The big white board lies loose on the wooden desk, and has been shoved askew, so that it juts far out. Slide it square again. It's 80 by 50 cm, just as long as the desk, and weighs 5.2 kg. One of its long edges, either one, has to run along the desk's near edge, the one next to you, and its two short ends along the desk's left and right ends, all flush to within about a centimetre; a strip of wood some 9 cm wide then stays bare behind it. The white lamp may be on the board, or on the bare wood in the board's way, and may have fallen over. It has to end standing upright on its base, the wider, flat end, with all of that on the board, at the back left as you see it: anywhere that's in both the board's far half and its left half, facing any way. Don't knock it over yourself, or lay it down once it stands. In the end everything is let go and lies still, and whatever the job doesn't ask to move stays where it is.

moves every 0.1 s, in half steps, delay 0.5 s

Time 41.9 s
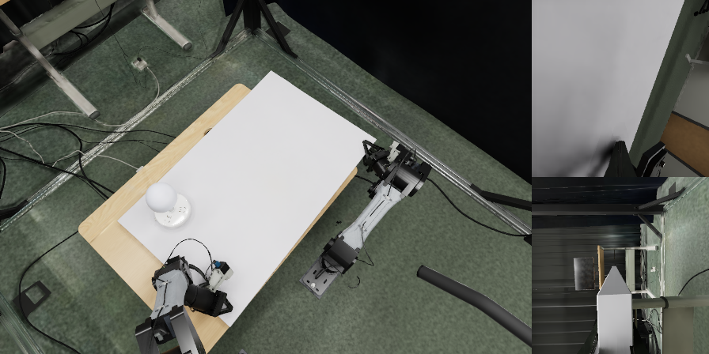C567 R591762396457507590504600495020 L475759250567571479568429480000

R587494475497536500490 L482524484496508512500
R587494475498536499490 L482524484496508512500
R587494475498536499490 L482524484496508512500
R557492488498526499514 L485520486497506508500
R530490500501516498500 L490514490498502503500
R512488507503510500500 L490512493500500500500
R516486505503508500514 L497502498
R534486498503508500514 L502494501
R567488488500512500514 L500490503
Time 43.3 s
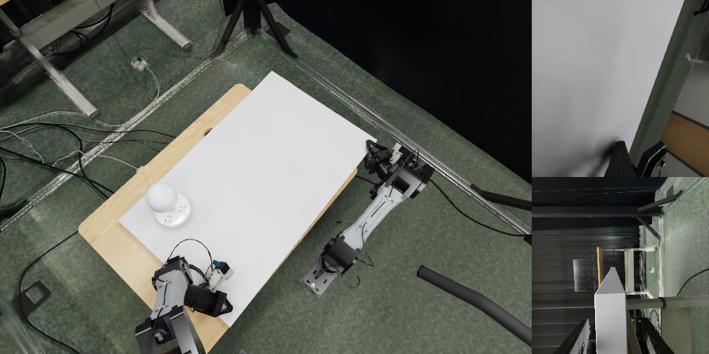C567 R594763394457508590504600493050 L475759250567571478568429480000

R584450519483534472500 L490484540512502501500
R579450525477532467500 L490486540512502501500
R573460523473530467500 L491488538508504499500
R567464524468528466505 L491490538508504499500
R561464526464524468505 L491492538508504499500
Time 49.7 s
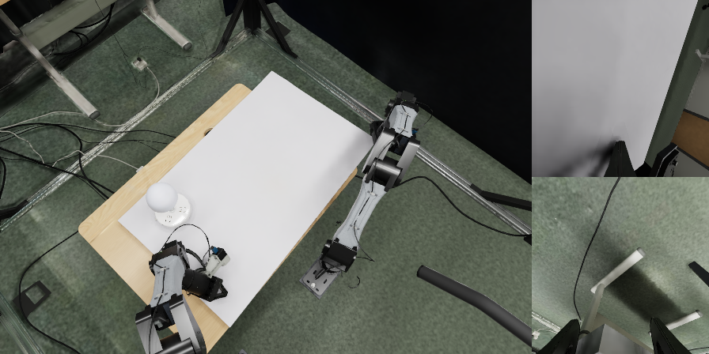C567 R602768393496600506510507401063 L471759260564574479568433471000

R382534450479482541500 L485524443484508505500
R382532450479480541500 L486524442485508506500
R382534448479480541500 L486522442485508506500
R380534446480480543500 L486522442485510506500
R382532448480482543500 L486522442484510505500
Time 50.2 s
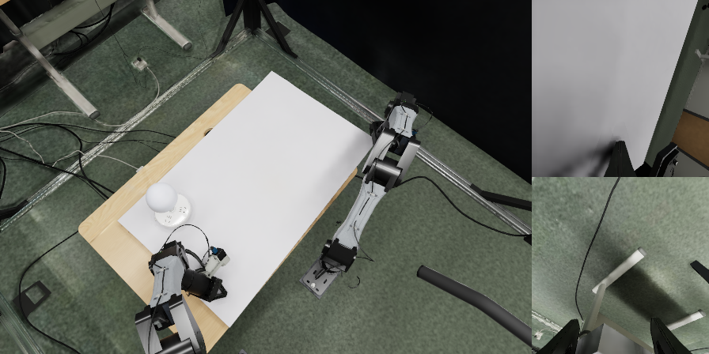C567 R602768392496600507508507401064 L470759260564574479568433471000

R383532446480482543500 L486522442485510503500
R383532446480482543500 L486522442486510505500
R384532444479480541500 L486522442486510505500
R384532444479480541500 L488520443485510506500
R385532443479482541500 L488520443484510505500
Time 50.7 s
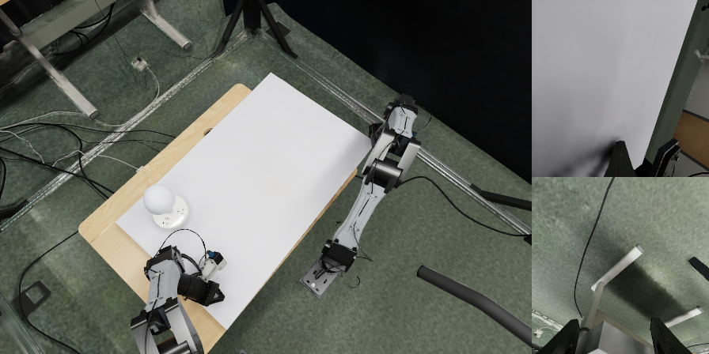C567 R600767390495600506508506400064 L468759257564574480568433472000

R385534440477482543500 L488520443484510505500
R385534440477482543500 L488520443485510503500
R385534440477482543500 L488520443486510505500
R386534438477482543500 L488520443486510505500
R387534437477482543500 L488520443485510503500
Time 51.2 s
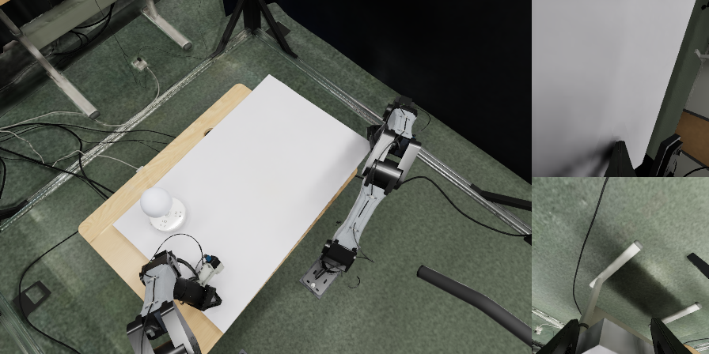C567 R598767388492600505507506400064 L467759254565574480568432472000

R387534437477482543500 L488518443485510503500
R387536434477482543500 L491518443485510503500
R387536434476482542500 L491518443486510505500
R388536432476482542500 L490518444486512505500
R388536432475482543500 L490518444486510502500
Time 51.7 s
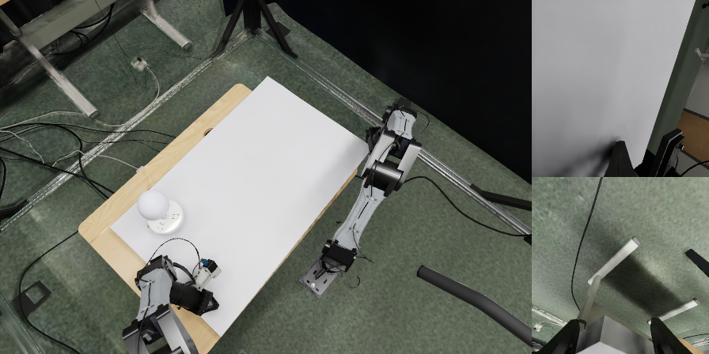C567 R596766385490599505507505400064 L464759251565574480568432472000

R389536431475482543500 L490518444486510502500
R389536431475484543500 L491518446486510502500
R389536428475484543500 L492518444486510502500
R389536428475484543500 L492518444486510502500
R389536425475484543500 L492518444485512503500
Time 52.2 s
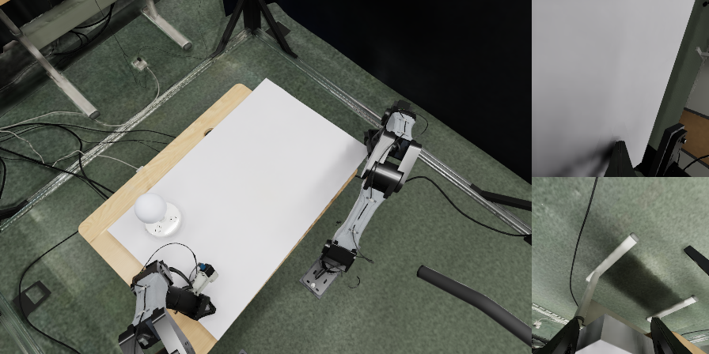C567 R594766382488599504507505400064 L462759248564574479568433471000

R390536426473484542500 L492516444486512502500
R390536424472484544500 L492516444486510502500
R390534424472484544500 L492516444486510502500
R390534424472484544500 L492516444486510502500
R391534425473484542500 L494516448486510502500
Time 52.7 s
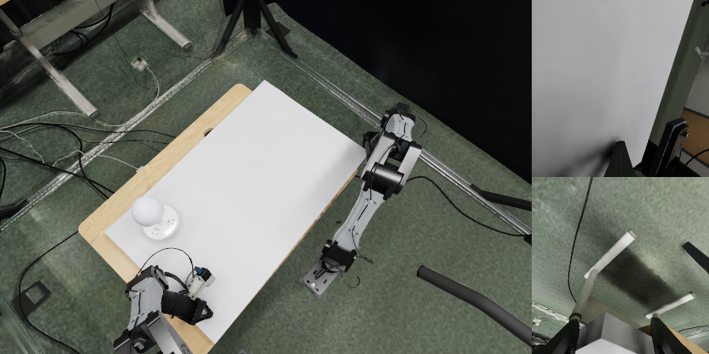C567 R592766380486599504507505400064 L460759246565573480568432471000

R393534426473484542500 L498516450486510502500
R396534431473484542500 L500516454486510502500
R400534434474484541500 L501516458486510502500
R398534435474484541500 L503516460487510500500
R398536435474484541500 L503516460486510502500
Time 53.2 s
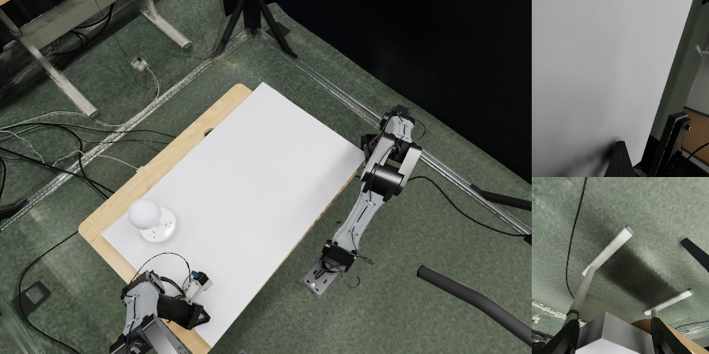C567 R590766377484599503507504400064 L459759243565573480568432471000

R400536434474484541500 L503516460486510502500
R400536434474484541500 L503516460486510502500
R398534435474484541500 L503516460486510502500
R400536437474484541500 L503516460487510500500
R400536437474484541500 L503516460487510500500
R400534434474484541500 L503516460487508500500
R398534433474484541500 L503516457486508502500
R396534428474484541500 L501516453486508502500
R394534427474484541500 L499516449486508502500
R394534424474484541500 L497518448486508499500
R394536424474484541500 L497518448486510499500
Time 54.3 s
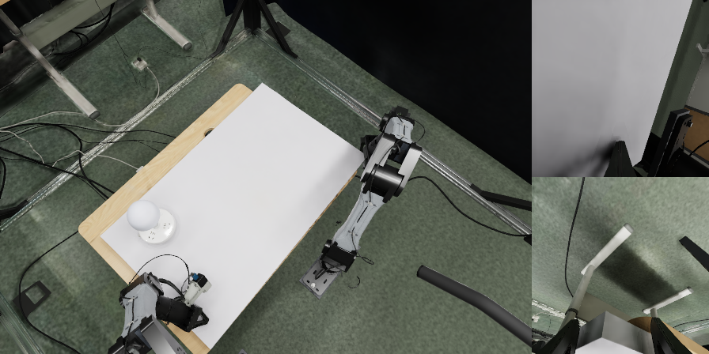C567 R589766376484599502507503400064 L458759242564574479567432470000

R394536424474484541500 L498518446486510499500
R394536422473484539500 L498518446484510501500
R394534422473484539500 L498518443484510501500
R392534420473484539500 L498518443484510501500
R392536420473484539500 L498518443484510501500
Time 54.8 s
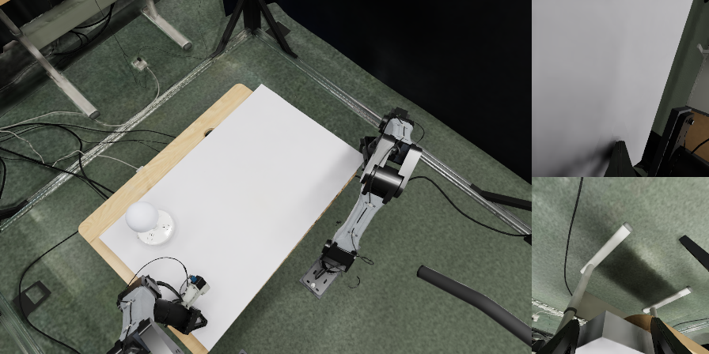C567 R588766375483598502507504400064 L457759240564574480568433471000

R392536420474484538500 L498518443484512501500
R392536420474484538500 L497516445484512501500
R392536418473484539500 L497516445484512501500
R392536418471482538500 L495518444484512501500
R392536418471482538500 L496516446487510500500
